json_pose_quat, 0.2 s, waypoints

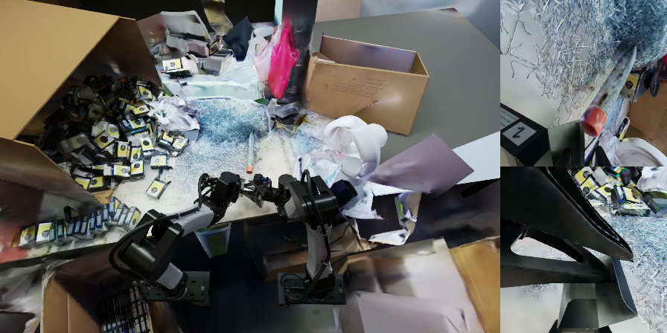R 354 17 54, 28 95 -15, 96 -28 -2, 22. L 377 42 96, 80 -24 -55, 53 -16 83, 15. Camera -92 -6 978, 51 0 -86, 2 -100 1
{"right": {"position": [0.354, 0.017, 0.054], "rotation": [0.395, -0.613, -0.449, -0.517], "gripper": 0.022}, "left": {"position": [0.377, 0.042, 0.096], "rotation": [0.378, 0.708, 0.525, 0.283], "gripper": 0.015}}

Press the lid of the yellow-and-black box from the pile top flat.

{"right": {"position": [0.355, 0.017, 0.054], "rotation": [0.395, -0.613, -0.449, -0.516], "gripper": 0.019}, "left": {"position": [0.359, 0.048, 0.105], "rotation": [0.358, 0.718, 0.537, 0.261], "gripper": 0.016}}
